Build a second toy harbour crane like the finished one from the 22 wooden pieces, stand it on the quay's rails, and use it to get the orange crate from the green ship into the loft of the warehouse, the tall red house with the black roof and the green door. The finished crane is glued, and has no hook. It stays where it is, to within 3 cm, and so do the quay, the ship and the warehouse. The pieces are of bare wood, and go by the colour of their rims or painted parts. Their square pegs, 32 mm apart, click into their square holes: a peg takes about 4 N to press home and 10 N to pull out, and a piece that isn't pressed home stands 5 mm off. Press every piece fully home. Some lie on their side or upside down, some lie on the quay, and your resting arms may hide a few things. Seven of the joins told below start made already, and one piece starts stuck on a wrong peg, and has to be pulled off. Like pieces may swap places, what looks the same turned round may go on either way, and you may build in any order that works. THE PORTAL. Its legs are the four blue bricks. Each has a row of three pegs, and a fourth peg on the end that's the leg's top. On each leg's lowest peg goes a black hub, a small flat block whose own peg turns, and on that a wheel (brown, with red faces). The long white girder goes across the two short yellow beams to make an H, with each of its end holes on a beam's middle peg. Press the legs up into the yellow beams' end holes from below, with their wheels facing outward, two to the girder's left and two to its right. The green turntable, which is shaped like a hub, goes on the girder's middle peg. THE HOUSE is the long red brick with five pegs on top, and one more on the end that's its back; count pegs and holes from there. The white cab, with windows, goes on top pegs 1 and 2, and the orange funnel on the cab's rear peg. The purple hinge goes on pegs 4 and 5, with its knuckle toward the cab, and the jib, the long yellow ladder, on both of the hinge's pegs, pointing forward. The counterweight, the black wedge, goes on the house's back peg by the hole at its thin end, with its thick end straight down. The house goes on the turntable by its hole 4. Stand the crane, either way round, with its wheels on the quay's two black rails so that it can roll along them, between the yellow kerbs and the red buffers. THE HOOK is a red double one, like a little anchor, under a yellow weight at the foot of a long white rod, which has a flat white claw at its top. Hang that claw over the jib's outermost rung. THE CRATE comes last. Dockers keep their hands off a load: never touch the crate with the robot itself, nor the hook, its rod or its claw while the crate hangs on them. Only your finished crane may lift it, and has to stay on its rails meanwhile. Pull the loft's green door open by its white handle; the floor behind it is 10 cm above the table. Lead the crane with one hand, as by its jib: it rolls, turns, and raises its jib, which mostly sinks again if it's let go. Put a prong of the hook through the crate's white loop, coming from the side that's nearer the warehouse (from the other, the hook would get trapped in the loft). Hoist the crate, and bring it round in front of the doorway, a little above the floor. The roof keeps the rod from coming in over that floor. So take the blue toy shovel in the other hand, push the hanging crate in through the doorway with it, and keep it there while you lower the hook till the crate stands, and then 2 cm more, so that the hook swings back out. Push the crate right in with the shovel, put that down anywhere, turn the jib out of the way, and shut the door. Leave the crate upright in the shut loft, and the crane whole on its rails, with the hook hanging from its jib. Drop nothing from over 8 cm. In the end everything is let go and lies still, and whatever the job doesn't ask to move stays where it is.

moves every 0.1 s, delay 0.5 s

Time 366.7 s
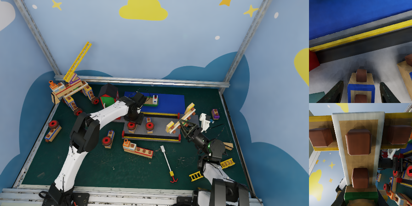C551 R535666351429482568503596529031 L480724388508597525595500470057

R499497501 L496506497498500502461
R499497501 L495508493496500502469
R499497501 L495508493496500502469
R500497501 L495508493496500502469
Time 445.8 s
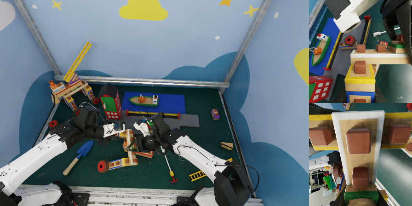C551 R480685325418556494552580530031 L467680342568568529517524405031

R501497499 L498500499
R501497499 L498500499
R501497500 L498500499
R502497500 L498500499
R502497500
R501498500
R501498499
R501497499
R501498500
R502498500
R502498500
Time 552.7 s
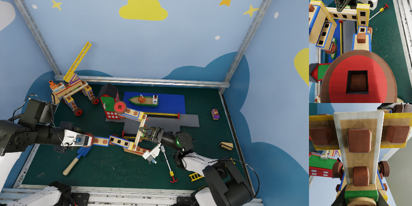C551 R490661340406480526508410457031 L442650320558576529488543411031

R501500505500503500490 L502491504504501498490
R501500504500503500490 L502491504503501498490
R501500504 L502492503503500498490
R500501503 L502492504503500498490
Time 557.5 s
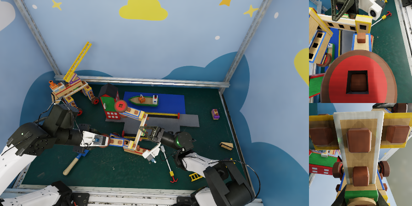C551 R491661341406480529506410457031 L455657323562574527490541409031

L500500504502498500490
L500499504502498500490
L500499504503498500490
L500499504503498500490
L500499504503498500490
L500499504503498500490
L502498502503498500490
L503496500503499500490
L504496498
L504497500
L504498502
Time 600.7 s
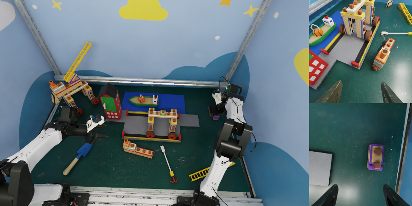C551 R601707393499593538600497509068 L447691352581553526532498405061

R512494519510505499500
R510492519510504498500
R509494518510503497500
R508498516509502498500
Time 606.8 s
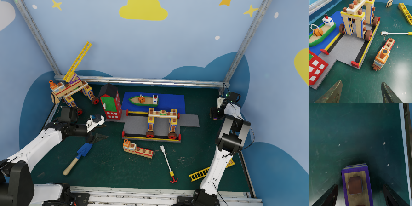C551 R610727403502589545600502491068 L447691352581553526532498405061

R498498506
R498499505
R499499504
R500499503
R500499503
R499499503
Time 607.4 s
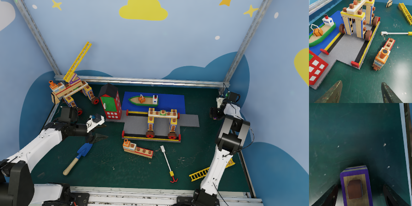C551 R610727403503589545600502491068 L447691352581553526532498405061

R499499503
R500499503
R499499503
R499499503
R500499503
R499499503
R499499503501500499460
R499499503501500499460
R499499503501500499460
R499500502500499499468
R499500501500499499469
R499500501500499499470
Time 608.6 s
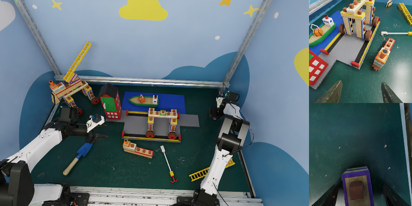C551 R609727404503589545600501491058 L447691352581553526532498405061

hold
hold
hold
hold
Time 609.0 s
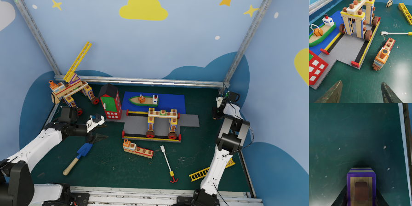C551 R610727404503589546600501491031 L447691352581553526532498405061

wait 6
R497488499
R494477497
R489471488498506502490
R484465480496513504490
R482463473495519506490
R481465467494524507490
R482474463492527507490
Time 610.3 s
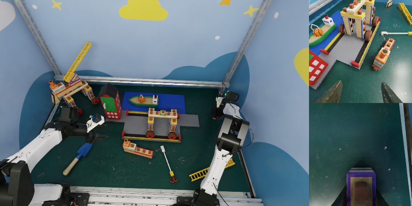C551 R609727404503589545600500491031 L447691352581553526532498405061

R483482460491528507490
R483487458490529507490
R484487457491530506490
R484484458492530505490
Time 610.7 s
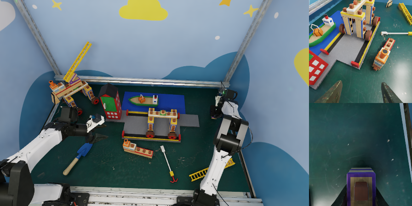C551 R605723402505590542599502485031 L447691352581553526532498405061

R484483458493531503490
R484484458493531502490
R484486457493531501490
R485488455493531500490
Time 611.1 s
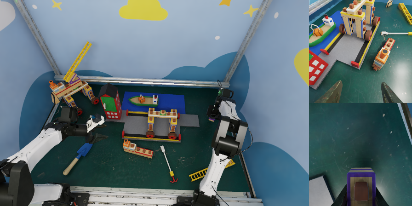C551 R598718393508594533592506460031 L447691352581553526532498405061

R486488454493532499490
R486488452494532497490
R486488452495532496490
R485490450495532494490
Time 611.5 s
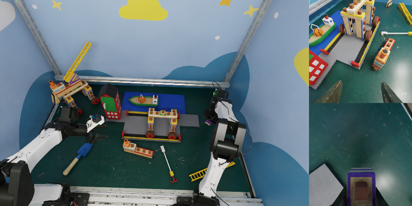C551 R592716384513596525578506438031 L447691352581553526532498405061

R486490450496532493490
R487491448497532491490
R488492446498532490490
R488493445499531488490
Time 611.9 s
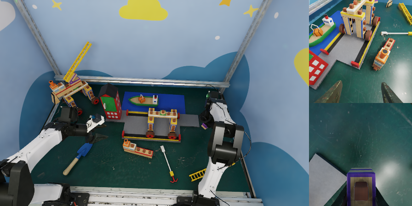C551 R585714375518597516560502420031 L447691352581553526532498405061

R488494444501530487490
R489497445503528486490
R493498449504525485490
R498498457504522486490
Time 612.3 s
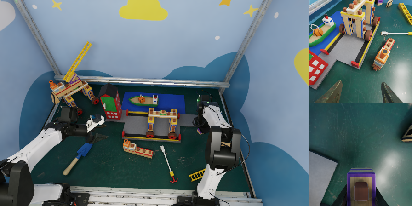C551 R577713365526596507538497407031 L447691352581553526532498405061

R504503468502517489490
R509507475501513491490
R510508480500509493490
R510506483499506493490
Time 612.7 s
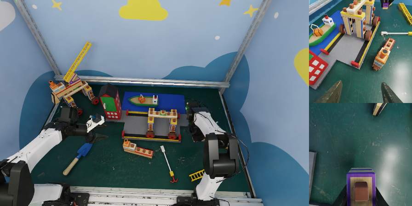C551 R569714353535593502516497401031 L447691352581553526532498405061

R509505486499504494490
R509506486498503494490
R509507485497503495490
R510508485496503495490
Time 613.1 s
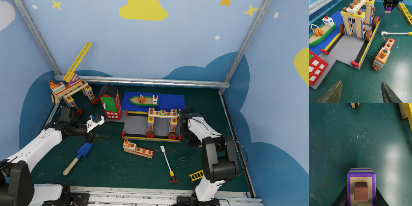C551 R566717347542591501502500400031 L447691352581553526532498405061

R509509485496502495490
R509509484495502495490
R510506484495502494490
R510503484495502494490
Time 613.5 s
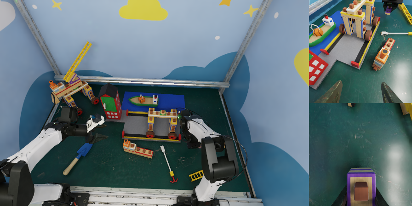C551 R566719347542591502500502400031 L447691352581553526532498405061

R510502484495502494490
R510502483494502495490
R509502482494502495490
R509502482494502495490
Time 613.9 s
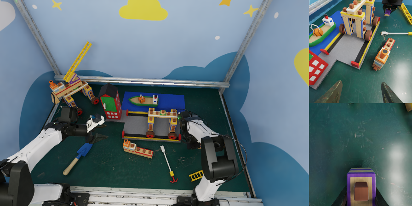C551 R566721347542591503499504400031 L447691352581553526532498405061

R510502482494502495490
R509502482494502495490
R509502482494502495490
R510502482494502495490
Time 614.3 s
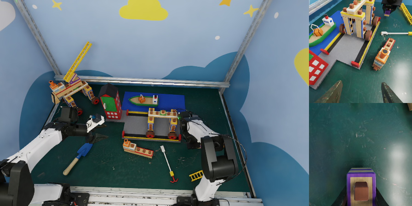C551 R566722347542590504499504400031 L447691352581553526532498405061

R510502482493502495490
R509502481493502495490
R509501482494502495490
R509501482494502495490
R510501482494502495490
R509501482494502495490
R509501482494502495490
R510501482494502495490
R509501482494502495490
R509501482494502495490
R509501482494502495490
R509501482494502495490
R509501482494502495490
R509500484494502495490
R507499488496501496490
R505498493498501497490
R504499495
R503498496
R502498496
R502499496
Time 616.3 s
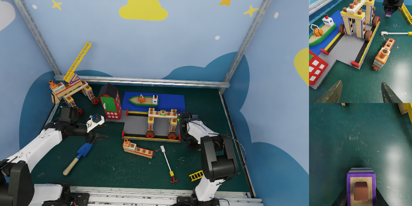C551 R567722345545589500498501400031 L447691352581553526532498405061

R502499496
R502499496
R502498497
R502498497
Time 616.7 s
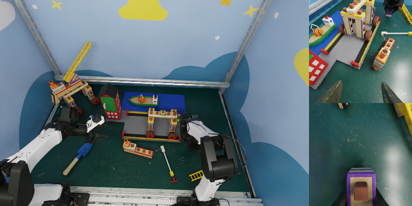C551 R568722344546589499498500400031 L447691352581553526532498405061

R502498497
R502498497
R502498497
R502498497
R501498497
R501499498
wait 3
R500503500
R500507500
R500510501
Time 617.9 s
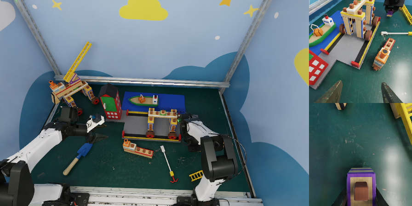C551 R568722343547588498498499400031 L447691352581553526532498405061

R499508503
R499509504
R499511504
R499513503
R499514504
R499510504
R499507505
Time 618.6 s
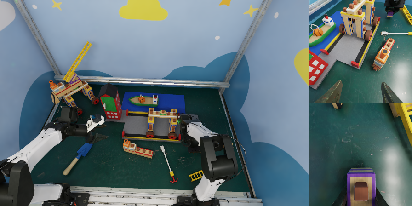C551 R568723342547588498498499400031 L447691352581553526532498405061

R499505504
R499505503
R499504503
R499504503
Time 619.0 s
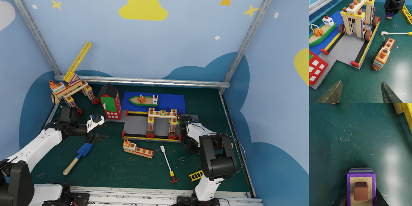C551 R568726342547588497498498400031 L447691352581553526532498405061

R499504503
R499504503
R499504503
R499504503
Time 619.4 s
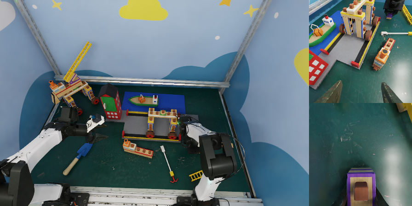C551 R568727342547588498498499400031 L447691352581553526532498405061

R499504502
R499504502
R499504502
R499504502
R499504502
R499504502
R499504501499500501527
R499504501499500501527
R499503501499500501524
R498502501
R497502501
R497502501
